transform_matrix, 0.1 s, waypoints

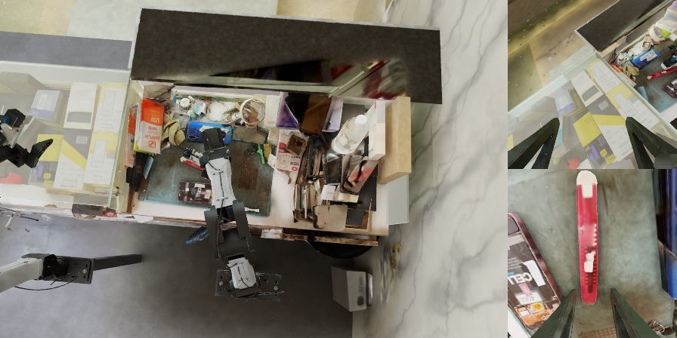R 373 -161 24, 7 17 -98, 96 -29 1, 47. L 369 275 337, 69 -26 -67, -52 -82 -23, 92. Camera 138 -314 1186, 21 2 -98, 8 -100 0
right matrix: 0.285 0.956 0.067 0.373 0.940 -0.293 0.174 -0.161 0.186 0.014 -0.983 0.024; gripper: 0.047
left matrix: 0.493 -0.525 0.694 0.369 -0.511 -0.820 -0.258 0.275 0.705 -0.228 -0.672 0.337; gripper: 0.092

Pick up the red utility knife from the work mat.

right matrix: 0.296 0.955 0.028 0.367 0.942 -0.297 0.157 -0.163 0.158 -0.021 -0.987 0.008; gripper: 0.046
left matrix: 0.481 -0.532 0.697 0.370 -0.516 -0.814 -0.265 0.273 0.709 -0.232 -0.666 0.340
